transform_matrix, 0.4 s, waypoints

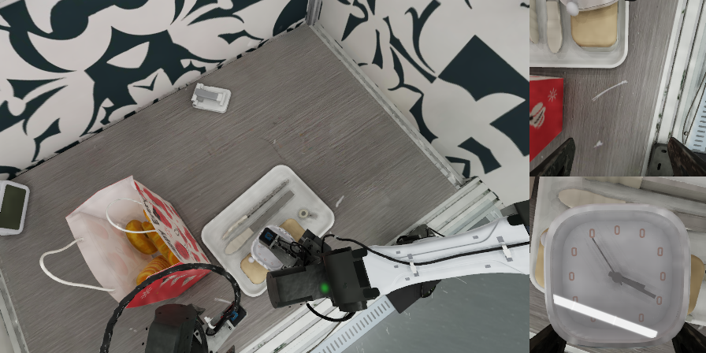R 146 -61 76, 32 12 -94, 34 -94 0, 91. L 120 144 133, 4 -33 -94, -99 -16 1, 86. Camera 157 0 756, 27 -17 -95, -55 -83 0
right matrix: 0.884 0.342 0.318 0.146 0.321 -0.940 0.120 -0.061 0.340 -0.004 -0.940 0.076; gripper: 0.091
left matrix: 0.159 -0.986 0.045 0.120 -0.930 -0.165 -0.329 0.144 0.332 0.011 -0.943 0.133; gripper: 0.086

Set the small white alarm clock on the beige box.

right matrix: 0.891 0.330 0.311 0.134 0.313 -0.944 0.105 -0.089 0.328 0.004 -0.945 0.130; gripper: 0.092
left matrix: 0.161 -0.986 0.050 0.120 -0.931 -0.169 -0.324 0.143 0.328 0.005 -0.945 0.133; gripper: 0.087
